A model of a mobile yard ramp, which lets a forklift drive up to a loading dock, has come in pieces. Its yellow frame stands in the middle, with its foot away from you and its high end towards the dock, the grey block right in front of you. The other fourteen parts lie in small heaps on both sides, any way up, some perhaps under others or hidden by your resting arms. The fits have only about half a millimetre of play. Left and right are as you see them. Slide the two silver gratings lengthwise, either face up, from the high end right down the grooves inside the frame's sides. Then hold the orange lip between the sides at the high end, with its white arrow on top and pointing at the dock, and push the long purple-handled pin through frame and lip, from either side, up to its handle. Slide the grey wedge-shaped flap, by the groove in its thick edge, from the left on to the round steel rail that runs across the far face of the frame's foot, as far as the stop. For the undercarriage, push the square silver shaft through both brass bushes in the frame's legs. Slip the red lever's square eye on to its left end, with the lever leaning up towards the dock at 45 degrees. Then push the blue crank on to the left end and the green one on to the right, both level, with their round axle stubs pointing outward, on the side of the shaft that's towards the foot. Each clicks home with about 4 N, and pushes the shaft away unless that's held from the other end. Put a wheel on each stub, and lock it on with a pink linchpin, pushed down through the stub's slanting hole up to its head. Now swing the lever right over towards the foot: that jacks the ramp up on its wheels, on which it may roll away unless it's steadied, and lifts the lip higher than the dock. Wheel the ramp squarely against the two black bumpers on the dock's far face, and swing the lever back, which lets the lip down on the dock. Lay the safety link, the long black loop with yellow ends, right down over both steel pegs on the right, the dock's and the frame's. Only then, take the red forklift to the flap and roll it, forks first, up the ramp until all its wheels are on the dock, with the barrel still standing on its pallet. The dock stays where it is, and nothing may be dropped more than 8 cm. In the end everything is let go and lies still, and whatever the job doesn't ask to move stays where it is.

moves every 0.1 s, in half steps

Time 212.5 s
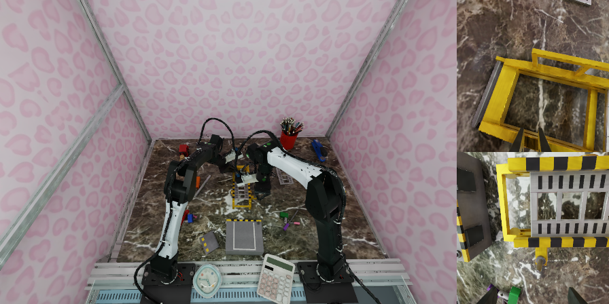C549 R533695355490597480505521598067 L506709398567574503522483404013

R593464504517490504500 L491520488491500506500
R567474506517490502500 L491520488491500506500
R566480510516490501513 L491520488491500506500
R572486513516488501513 L491520488491498506500
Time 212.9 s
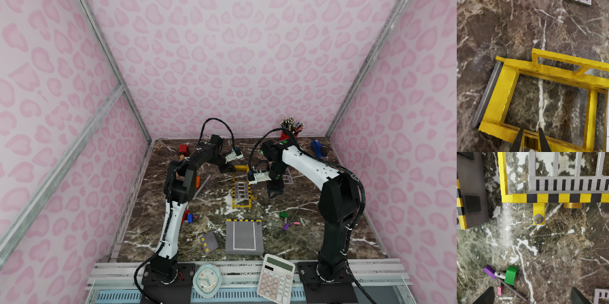C549 R544692356488598483503518598076 L506709398567574503522483404013

R589486513516488499507 L491520488491498506500
R572484513514492499500 L491520488491498506500
R568488520516490499500 L491520488491500506500
R569498526516488499500 L491520488491500506500
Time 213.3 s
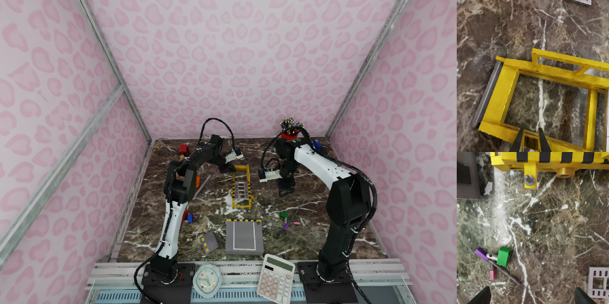C549 R555691358488598486502515599079 L506709398567574503522483404013

R580504530516488497500 L491520488491500506500
R585510545518488496500 L491520488491498506500
R577516553520486496500 L491520488491498506500
R568522557519486494500 L491520488491500506500
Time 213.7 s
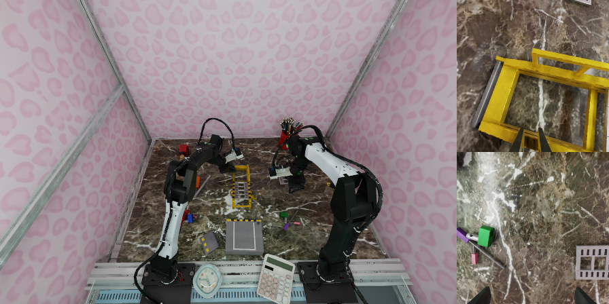C549 R567693365487599491501509600079 L506709398567574503522483404013

R555536566515486495500 L491520488491500506500
R545548574513488493500 L491520488491500506500
R537550584515488493500 L491520488491498506500
R524542583517490492500 L491520488491498506500
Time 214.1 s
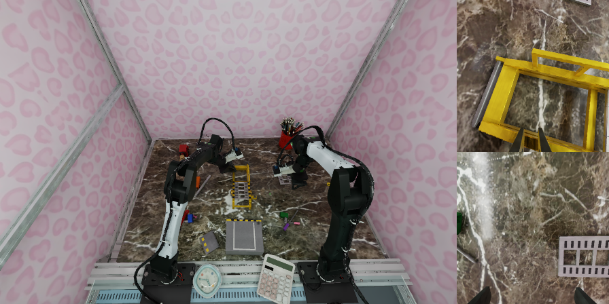C549 R573701374488599493498507600079 L506709398567574503522483404013

R517532576515490493500 L491520488491500506500
R510526565515492493500 L491520488491500506500
R510522555513494493500 L491520488491500506500
R511516541511496494500 L491520488491498506500
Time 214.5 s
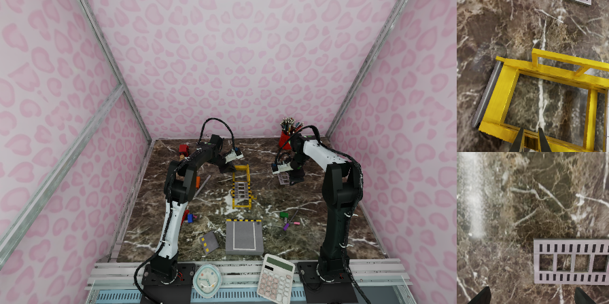C549 R573706382489599496495504600079 L506709398567574503522483404013

R510512537509496494500 L491520488491498506500
R507508531509496494500 L491520488491498506500
R506508529507496494500 L491520488491500506500
R506508527507496494500 L491520488491500506500
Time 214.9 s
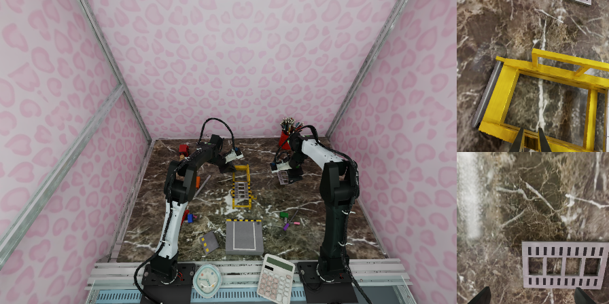C549 R573708386489599497494502600079 L506709398567574503522483404013

R506510525507496494500 L491520488491500506500
R505510523507496492500 L491520488491498506500
R505506521507498492500 L491520488491498506500
R507502521507498494500 L491520488491498506500
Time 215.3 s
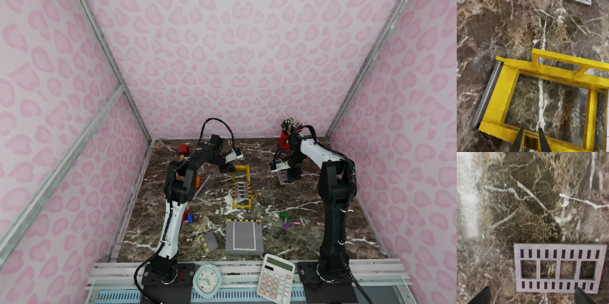C549 R573709388489599497494502600079 L506709398567574503522483404013

R507500515507498494500 L491520488491500506500
R507498513507498494500 L491520488491500506500
R506498511507498494500 L491520488491500506500
R506498511505498495500 L491520488491498506500
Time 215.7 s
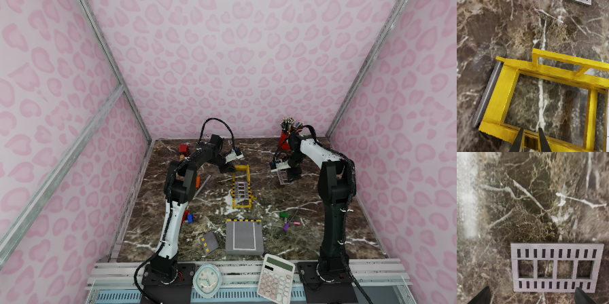C549 R573709389490599498494501600079 L506709398567574503522483404013

R506498509505498495500 L491520488491498506500
R503498505 L491520488491498506500
R503498505 L491520488491500506500
L491520488491500506500
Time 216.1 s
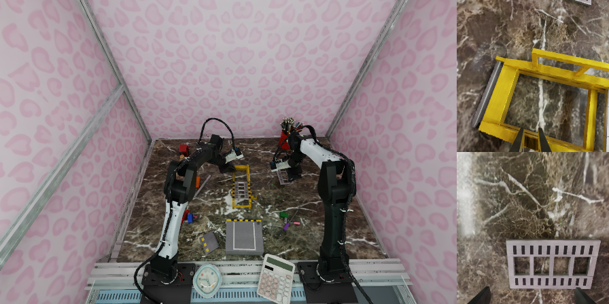C549 R574710390492600500494500600079 L506709398567574503522483404013

L491520488491500506500
L491520488491498506500
L491520488491498506500
L491520488491498506500
R502510498 L491520488491500506500
R503522495 L491520488491500506500
R503532493 L491520488491500506500
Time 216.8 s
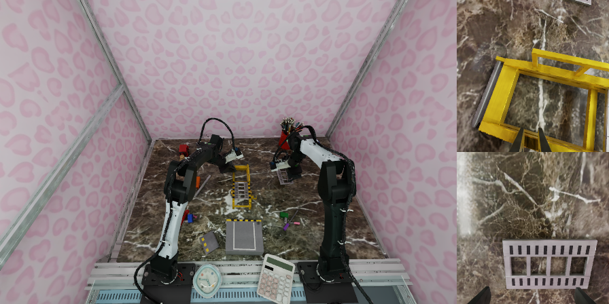C549 R574710390492600501493498600079 L506709398567574503522483404013

R504538489 L491520488491498506500
R500534490 L491518488491498506500
R498532492 L491520488491498506500
R498534492 L491520488491500506500
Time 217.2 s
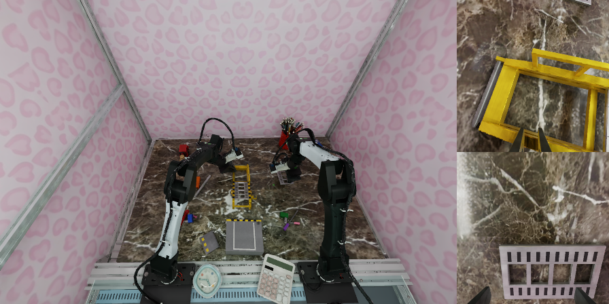C549 R574714390492600502493497600079 L506709398567574503522483404013

R498534490 L491520488491500506500
R497534488 L491520488491500506500
R499534486494500501500 L491520488491498506500
R499532484492500500500 L491520488491498506500
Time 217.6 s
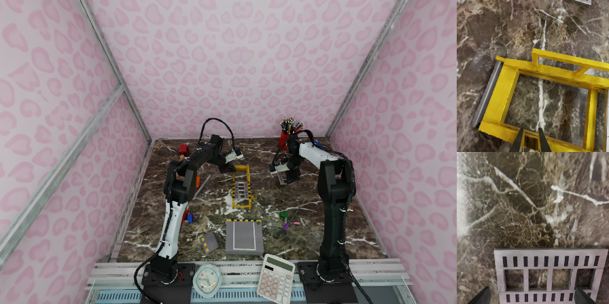C549 R574715391492600503493497600079 L506709398567574503522483404013

R499528484492500500500 L491520488491500506500
R499524484492500502500 L491520488491500506500
R499520486494500501500 L491520488491500506500
R499518486 L491520488491498506500
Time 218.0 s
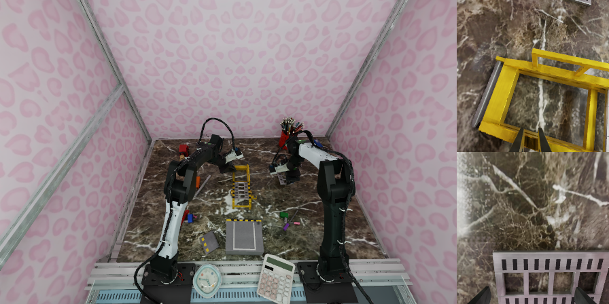C549 R574717391492600502493497600079 L506709398567574503522483404013

R499518486494502501500 L491520488491498506500
R499516486494500501500 L491520488491500506500
R498512490 L491520488491500506500
R497506495498500500465 L491520488491500506500
